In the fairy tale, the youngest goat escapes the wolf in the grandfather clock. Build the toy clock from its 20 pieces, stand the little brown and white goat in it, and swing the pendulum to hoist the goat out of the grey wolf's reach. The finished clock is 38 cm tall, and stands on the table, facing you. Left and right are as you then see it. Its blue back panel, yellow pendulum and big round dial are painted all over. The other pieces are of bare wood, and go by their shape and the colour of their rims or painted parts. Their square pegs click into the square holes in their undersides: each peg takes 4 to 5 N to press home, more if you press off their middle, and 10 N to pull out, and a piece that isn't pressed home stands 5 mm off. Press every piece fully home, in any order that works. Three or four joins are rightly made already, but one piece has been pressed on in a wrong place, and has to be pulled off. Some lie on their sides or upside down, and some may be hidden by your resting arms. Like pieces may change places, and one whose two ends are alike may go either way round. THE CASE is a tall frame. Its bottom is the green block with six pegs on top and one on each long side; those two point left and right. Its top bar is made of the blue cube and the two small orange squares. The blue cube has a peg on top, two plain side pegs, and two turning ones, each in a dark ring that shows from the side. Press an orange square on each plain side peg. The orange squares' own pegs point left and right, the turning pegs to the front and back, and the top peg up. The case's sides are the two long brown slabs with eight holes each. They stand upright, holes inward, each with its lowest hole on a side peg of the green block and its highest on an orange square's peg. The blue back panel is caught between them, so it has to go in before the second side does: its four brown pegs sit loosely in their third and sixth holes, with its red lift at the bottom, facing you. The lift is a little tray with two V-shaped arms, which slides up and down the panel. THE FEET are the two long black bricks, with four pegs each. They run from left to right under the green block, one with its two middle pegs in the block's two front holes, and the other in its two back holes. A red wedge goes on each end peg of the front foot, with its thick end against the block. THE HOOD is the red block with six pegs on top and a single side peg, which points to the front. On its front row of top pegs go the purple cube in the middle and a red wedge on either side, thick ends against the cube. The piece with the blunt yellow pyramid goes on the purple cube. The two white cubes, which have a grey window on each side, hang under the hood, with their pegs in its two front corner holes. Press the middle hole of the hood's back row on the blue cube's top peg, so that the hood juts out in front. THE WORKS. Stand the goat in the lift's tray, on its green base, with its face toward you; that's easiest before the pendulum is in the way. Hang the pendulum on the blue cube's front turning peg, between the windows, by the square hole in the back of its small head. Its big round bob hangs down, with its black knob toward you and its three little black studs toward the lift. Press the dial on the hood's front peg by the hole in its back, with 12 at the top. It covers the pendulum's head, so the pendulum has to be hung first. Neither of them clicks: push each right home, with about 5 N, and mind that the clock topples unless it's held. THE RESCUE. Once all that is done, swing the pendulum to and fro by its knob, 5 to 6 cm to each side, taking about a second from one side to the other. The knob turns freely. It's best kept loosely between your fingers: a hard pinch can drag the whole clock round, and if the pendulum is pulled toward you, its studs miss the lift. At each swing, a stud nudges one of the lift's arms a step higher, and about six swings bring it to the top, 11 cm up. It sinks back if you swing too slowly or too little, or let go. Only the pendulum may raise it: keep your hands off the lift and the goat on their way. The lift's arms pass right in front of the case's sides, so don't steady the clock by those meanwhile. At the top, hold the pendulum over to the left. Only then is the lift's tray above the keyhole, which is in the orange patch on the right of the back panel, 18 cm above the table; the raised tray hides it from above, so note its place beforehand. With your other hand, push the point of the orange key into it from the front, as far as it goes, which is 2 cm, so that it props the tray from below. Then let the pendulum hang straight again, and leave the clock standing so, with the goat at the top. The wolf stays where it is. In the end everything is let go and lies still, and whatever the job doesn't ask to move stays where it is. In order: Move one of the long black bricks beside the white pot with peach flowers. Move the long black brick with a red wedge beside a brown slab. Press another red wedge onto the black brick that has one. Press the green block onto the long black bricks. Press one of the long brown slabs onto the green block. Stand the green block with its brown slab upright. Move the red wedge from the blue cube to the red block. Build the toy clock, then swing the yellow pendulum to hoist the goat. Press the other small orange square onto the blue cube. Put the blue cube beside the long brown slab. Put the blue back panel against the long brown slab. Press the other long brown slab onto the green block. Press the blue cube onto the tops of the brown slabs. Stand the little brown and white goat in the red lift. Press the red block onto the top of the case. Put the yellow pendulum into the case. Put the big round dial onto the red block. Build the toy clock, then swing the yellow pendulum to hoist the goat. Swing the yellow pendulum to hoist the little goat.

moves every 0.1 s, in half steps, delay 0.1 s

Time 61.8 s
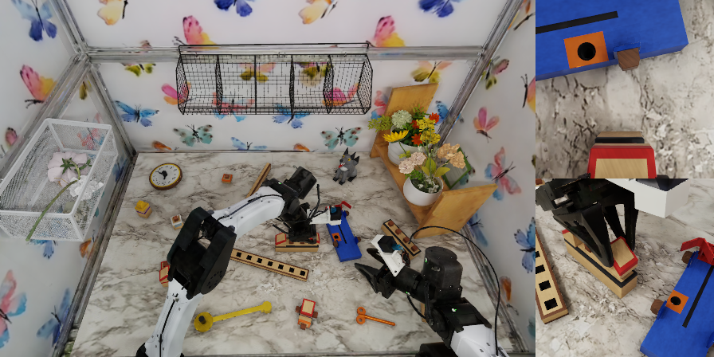C550 R559686342439540568574498567054 L533702366551586500500500400031

R500506497
R500506497
R500506497
R500506497
R500506497
R500506497
R500506497 L499502501
R500506497
R500506497 L500504503
hold
